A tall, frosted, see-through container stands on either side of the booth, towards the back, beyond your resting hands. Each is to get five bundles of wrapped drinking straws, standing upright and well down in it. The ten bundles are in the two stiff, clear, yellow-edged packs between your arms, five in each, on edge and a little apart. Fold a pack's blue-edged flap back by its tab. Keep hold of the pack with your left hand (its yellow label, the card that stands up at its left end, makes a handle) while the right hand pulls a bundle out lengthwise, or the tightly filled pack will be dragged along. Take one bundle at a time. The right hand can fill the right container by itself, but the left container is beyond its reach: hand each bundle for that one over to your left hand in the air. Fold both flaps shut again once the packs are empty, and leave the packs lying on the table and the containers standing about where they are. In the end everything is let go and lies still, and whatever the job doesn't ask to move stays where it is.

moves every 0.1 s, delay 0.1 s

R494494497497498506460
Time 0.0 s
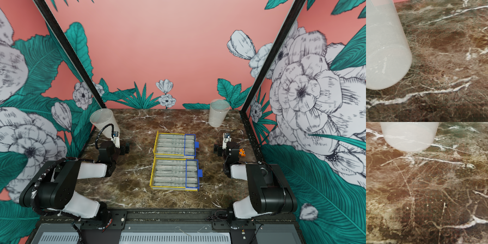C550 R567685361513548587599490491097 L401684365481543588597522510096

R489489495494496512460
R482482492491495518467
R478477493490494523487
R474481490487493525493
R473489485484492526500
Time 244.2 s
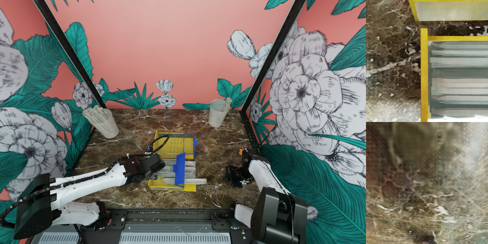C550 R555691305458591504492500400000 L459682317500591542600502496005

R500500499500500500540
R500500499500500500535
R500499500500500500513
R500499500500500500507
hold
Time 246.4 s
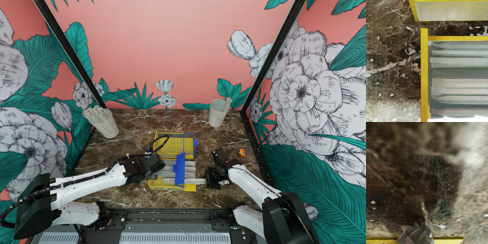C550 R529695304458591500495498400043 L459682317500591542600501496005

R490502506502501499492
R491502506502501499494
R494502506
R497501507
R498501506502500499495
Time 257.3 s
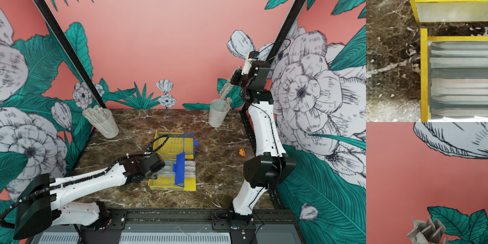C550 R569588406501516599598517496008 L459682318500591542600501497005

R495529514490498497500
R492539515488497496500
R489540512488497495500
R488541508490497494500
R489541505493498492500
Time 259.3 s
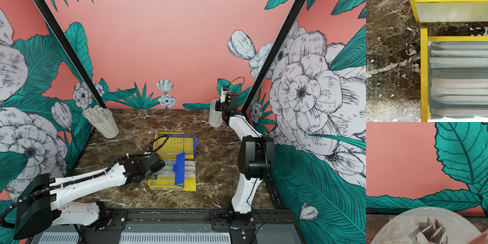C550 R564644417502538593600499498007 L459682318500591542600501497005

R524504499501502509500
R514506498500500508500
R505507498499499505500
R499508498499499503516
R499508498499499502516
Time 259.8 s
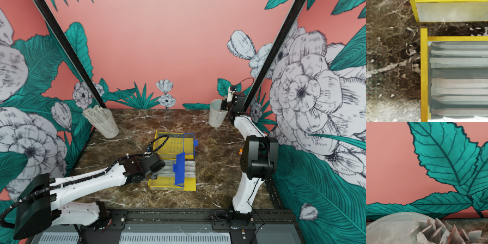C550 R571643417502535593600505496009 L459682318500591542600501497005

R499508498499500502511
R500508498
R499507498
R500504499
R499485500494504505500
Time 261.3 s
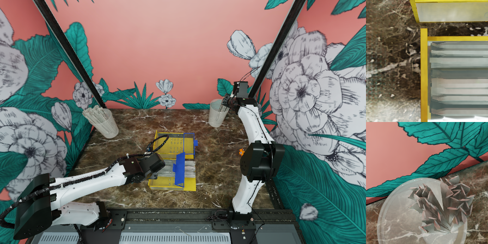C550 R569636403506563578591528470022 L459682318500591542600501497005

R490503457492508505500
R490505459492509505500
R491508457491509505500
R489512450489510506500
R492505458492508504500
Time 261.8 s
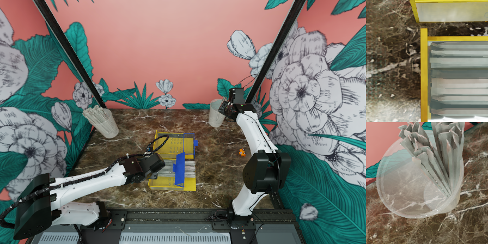C550 R562643387505572569585533459022 L459682318500591542600501497005

R492505458492509504500
R492507456491509505500
R490513450489510506500
R493509457491508504500
R493509457491508504500
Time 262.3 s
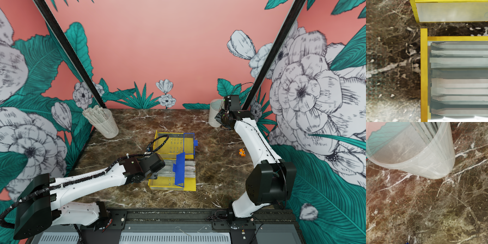C550 R556648374504579562578536449022 L459682318500591542600501497005

R492510455490509504500
R490515450489509505500
R493511456490508504500
R494512456490508504500
R492512456489508505500
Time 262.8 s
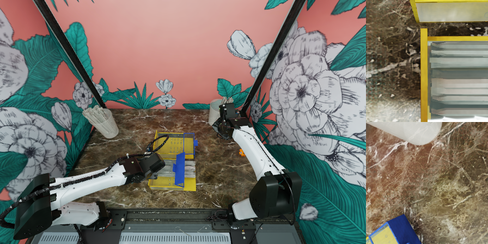C550 R551653362501584554570538440022 L459682318500591542600501497005

R489516450488508506500
R491513456489507505500
R491514455489507506500
R490515454488508506500
R487518448487508507500
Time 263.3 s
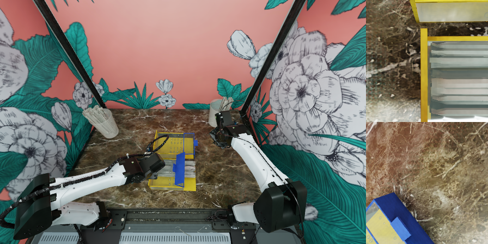C550 R546659351498588547562538431022 L459682318500591542600501497005

R490514455488507505500
R489514455487508506500
R488515455486509507500
R485520450484509508500
R491515459487507505500
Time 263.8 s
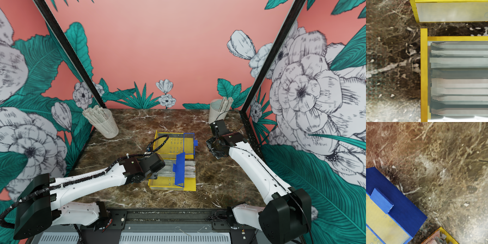C550 R538666336491593536551535421022 L459682318500591542600501497005

R489514460486508506500
R486515460484510508500
R485515460484509508500
R484517461482510508500
R484516465483511508500
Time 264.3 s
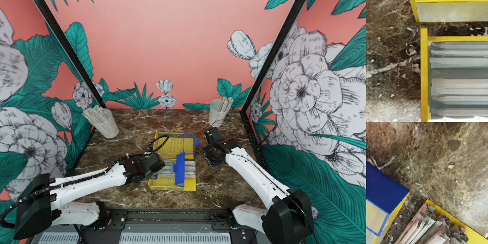C550 R531672327484595526540530413022 L459682318500591542600501497005

R485516468484511508500
R487515471485510506500
R489512475487508505500
R491509478488506504500
R494509480489505503500
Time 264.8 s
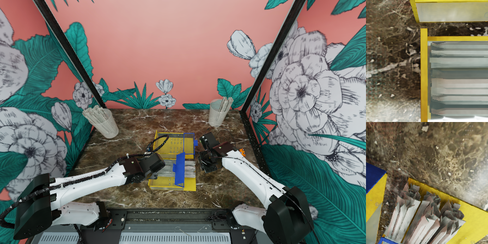C550 R523677320474595516525523406022 L459682318500591542600501497005

R497509481490503501500
R498508481491502500500
R498508481491502500500
R499508481491502500500
R500507482491502500500
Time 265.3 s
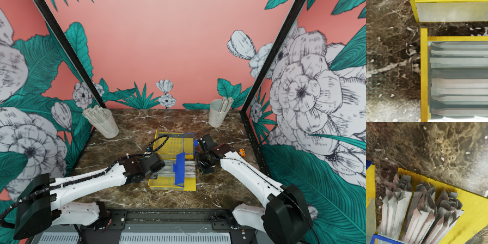C550 R520678318470595513519519404022 L459682318500591542600501497005

R502506484492501498500
R504505485493500498500
R505505486494499497500
R506504486494499497500
R506504486494499496500
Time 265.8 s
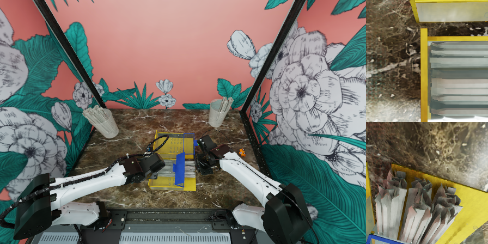C550 R519679317468594511517518403022 L459682318500591542600501497005

R506504486495499496500
R506503488495499497500
R506502492497499497500
R504501495
R502500498
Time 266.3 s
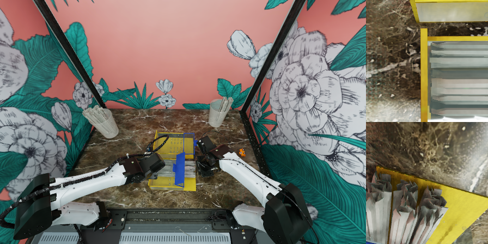C550 R520680314471595506519512403022 L459682318500591542600501497005

hold
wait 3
R500501502498503505500
R501502503494506509500
R500503503492509513500
R497503503491509516500
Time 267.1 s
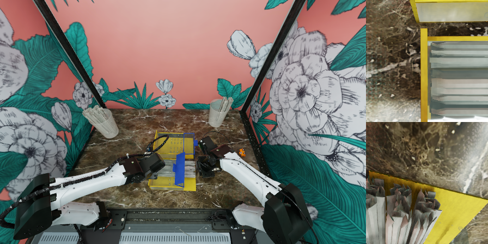C550 R522681313469595504515509402022 L459682318500591542600501497005

R493504501491508517500
R491503501490508517500
R487505501493505512500
R483507502497502508500
R479515502498501506500
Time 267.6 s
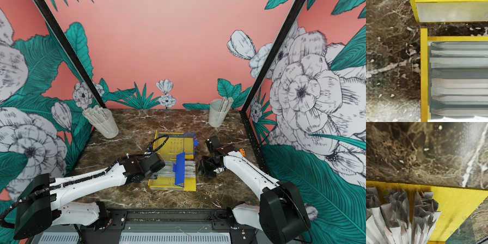C550 R521683313456590499505501400022 L459682318500591542600501497005

R478520502499501505500
R480522503499502505500
R482518505500502505500
R485513505500502504500
R487511504499501504500
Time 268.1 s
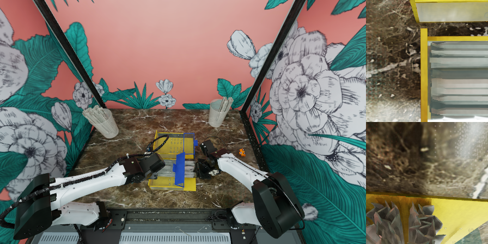C550 R516690313454589498505500400022 L459682318500591542600501497005

R489510503499501503500
R490509502499501503500
R490508502500501503500
R491508502500502503500
R492506503499502503500
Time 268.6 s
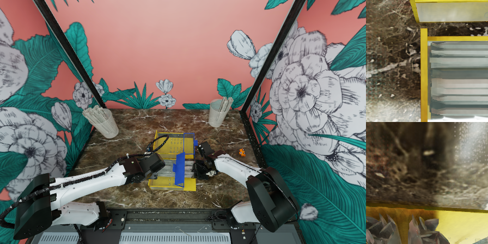C550 R513694313453588498505500400022 L459682318500591542600501497005

R494504503
R495502502499501502495
R495500502500501502495
R495500502500500502492
R496500501499500502492
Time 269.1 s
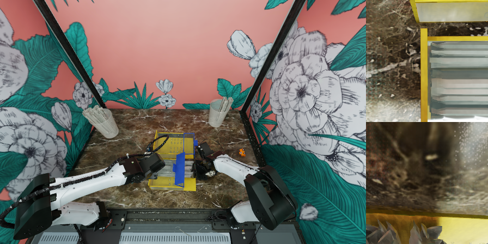C550 R513695313453588498504500400017 L459682318500591542600501497005

R496500501499500502492
R496500500499500502494
R496500500499500502494
R497500500499500502495
R497500500499500502506
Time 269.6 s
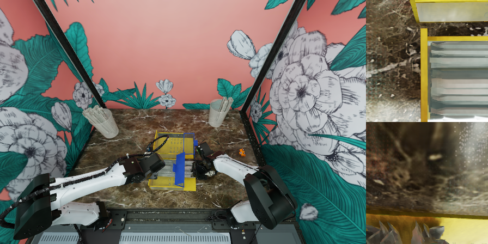C550 R512695314452588498504500400013 L459682318500591542600501497005

R498498500500500500500
R500496499500500498500
R500496500
R500496500
R500496500
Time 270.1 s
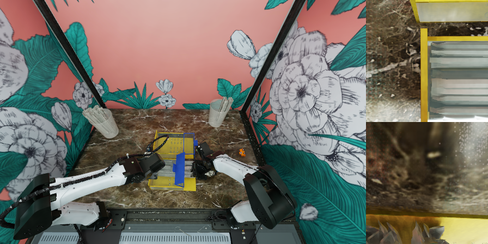C550 R512695314452588498503500400013 L459682318500591542600501497005

R501496500
R501496500
R501497500
R501497500
R501498500
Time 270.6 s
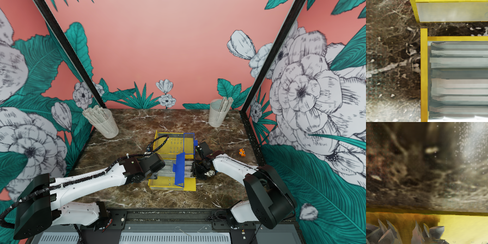C550 R512695314453588498503499400013 L459682318500591542600501497005

R501498500
R501498500
hold
R500498501
R500498501
R500498502
R500498501
hold
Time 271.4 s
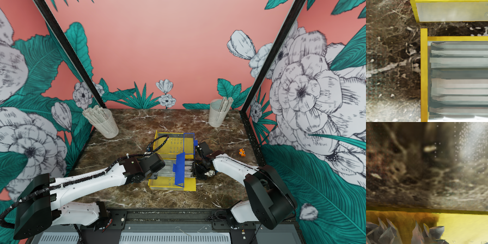C550 R512695313454589498503499400013 L459682318500591542600501497005

hold
R507501500500501499500
R515502498499502498500
R527501497499504498500
R537500496499506497500
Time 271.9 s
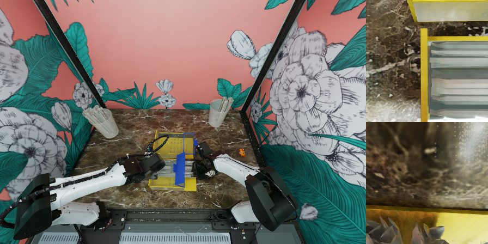C550 R514694314454589499503501400013 L461682318502591542600500496005

R546501494498507496500 L496501498
R551504491496507495500 L493501497498500503500
R541508490495506494500 L490502495497500505500
R544509490495504493500 L488504495497500506500
R550510491496502492506 L487504495497500507500
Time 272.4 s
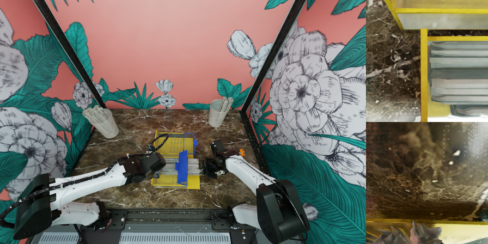C550 R525689315450587504498504400011 L463681319506590544600495496005

R546510491496502493500 L488503496498500506500
R546509490496500493500 L489503498499499505500
R547509490496499493500 L493501500500499503500
R543508492497500493500 L498500503
R544507493497499493500 L502499504
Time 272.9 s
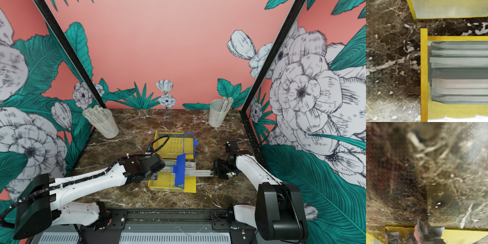C550 R541690314453588505494502400009 L459682317500591541600502495005

R543507493496498494506 L505500502
R540507493496498495500 L506500502501500497500
R542507491495497496500 L506500502501500497500
R543506490496497497500 L506500502
R538506490495498497500 L505500501
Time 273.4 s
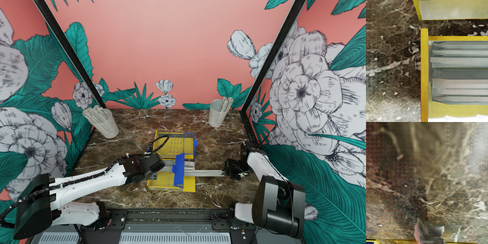C550 R556690314457590506493504400009 L458682317499591541600503496005

R530495493501494493500 L505500501
R523483496508491488500 L505500501
R516469504512489485500 L504500501
R511459509514488483500 L505500501
R507454516514489483500 L504500501
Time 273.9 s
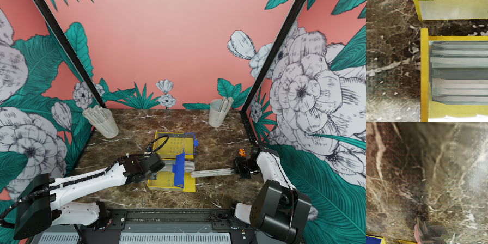C550 R566682316467593515503517401009 L458682317499591541600503496005

R503454519513490484500 L504500501
R503454521512492484500 L504500501
R504454523513492484500 L504500501
R505453526514493483500 L503500500
R506451528516493483500
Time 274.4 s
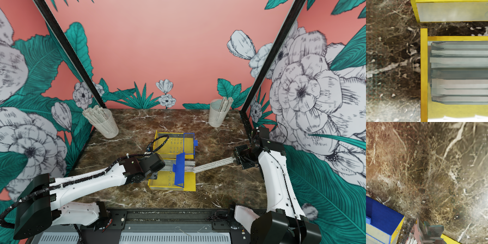C550 R565658325482592533527537411009 L459682318500591542600502496005

R507452530516493482500
R507453532515494482500
R508452535517494482500
R508452539518494482500
R509453543519494482500
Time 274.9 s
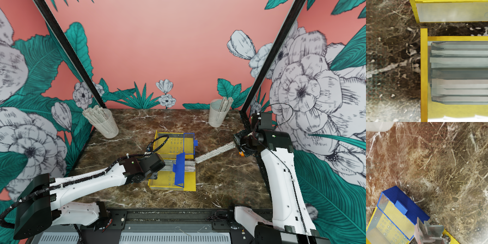C550 R563636335492585552547549427009 L459682318500591542600502496005

R509451548520493481500
R509449554522493481500
R508448559523493481500
R508449563524493482500
R507449566525493482500
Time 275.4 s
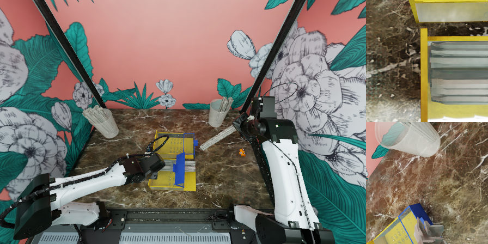C550 R562620348498574567565552444009 L459682318500591542600501496005

R507449570526493482500
R506447573527493482500
R505447576528492483500
R506458558523495487500
R504458559523494488500
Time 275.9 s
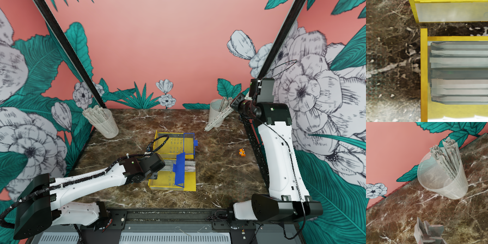C550 R562605371500556583583547468009 L459682318500591542600501496005

R505454562524494487500
R507446573528493485500
R508458558523496489500
R506466547520496489500
R506469538518497490500
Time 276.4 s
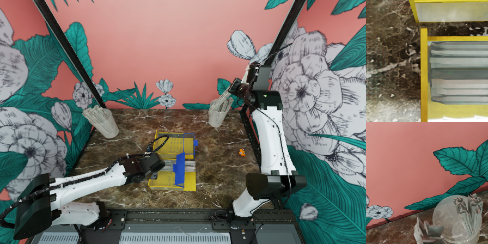C550 R562596388498542591591537485009 L459682318500591542600501496005

R506466537520498490500
R507470534518499492500
R508479531516500492500
R508483529514501492500
R509485527514501493500
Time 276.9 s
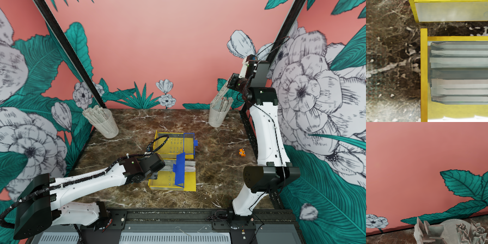C550 R561591396497533594596527494009 L459682318500591542600501496005

R509487526513502493500
R510489526512502494500
R510492526511502494500
R510495526510503494500
R510494523510503496500
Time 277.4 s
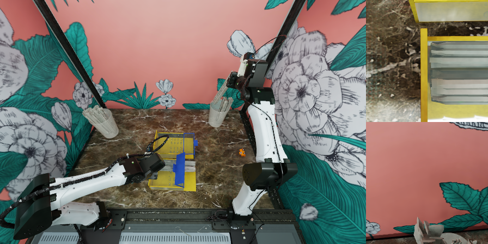C550 R561590399497529596598520497009 L459682318500591542600501496005

R510491519510503498500
R510491517509504500500
R510493516508504500500
R510494515507504501500
R510494515507504501500
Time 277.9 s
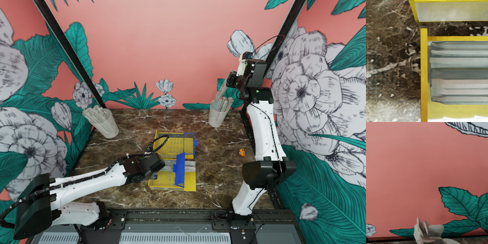C550 R561590401497527596599516499009 L459682318500591542600501496005

R509494514507504501500
R508492510507503501500
R505490506506502501500
R503489503505502501500
R501491501504501501500
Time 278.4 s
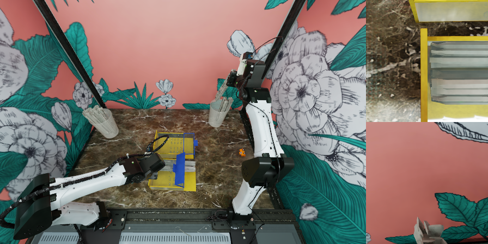C550 R564589405499523597599516497009 L459682318500591542600501496005

R500495500
R499498500
hold
R499502499
R499502499
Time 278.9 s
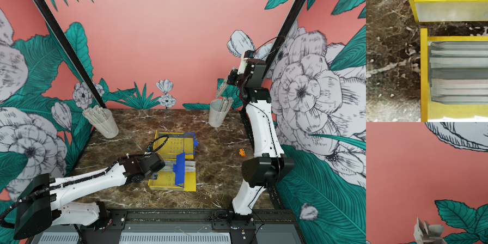C550 R564588405500520598598517497009 L459682318500591542600501496005

R499502499
R499502499
R499502499
R499502499
R499501499
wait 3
R500511502497500499504
R499522505496499498500
R500535510492499497500
R501542514491499496500
R501536515492498495500
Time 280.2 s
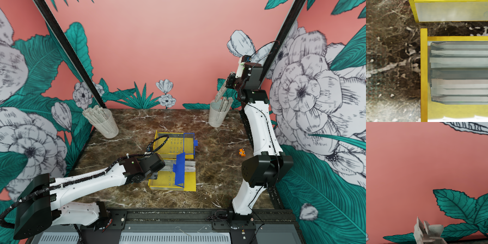C550 R564595407500526596599517496008 L459682318500591542600501496005

R497542516492498493500
R492546517492497492500
R490546516493497491500
R489543517495498491500
R489540517496498491500
